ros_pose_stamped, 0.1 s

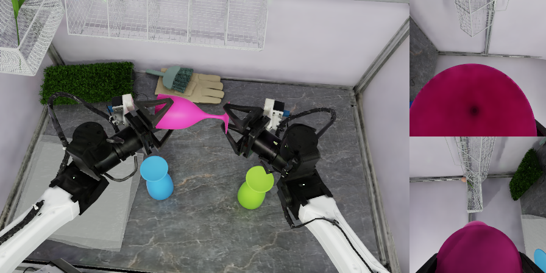R 375 -66 329, 59 81 -4, -5 -1 -100, 75. L 364 70 336, 69 -73 -1, 2 0 100, 91. Camera 14 -29 913, 47 2 -88, 8 -100 2
right_pose: {position: {x: 0.3748, y: -0.0664, z: 0.3290}, orientation: {x: -0.680, y: 0.234, z: -0.205, w: 0.663}}
right_gripper: {position: 0.0747}
left_pose: {position: {x: 0.3643, y: 0.0700, z: 0.3359}, orientation: {x: 0.659, y: 0.267, z: 0.257, w: 0.654}}
left_gripper: {position: 0.0909}

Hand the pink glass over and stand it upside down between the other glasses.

right_pose: {position: {x: 0.3733, y: -0.0675, z: 0.3282}, orientation: {x: -0.686, y: 0.228, z: -0.208, w: 0.659}}
right_gripper: {position: 0.0643}
left_pose: {position: {x: 0.3376, y: 0.0994, z: 0.3342}, orientation: {x: 0.646, y: 0.274, z: 0.279, w: 0.655}}
left_gripper: {position: 0.0910}
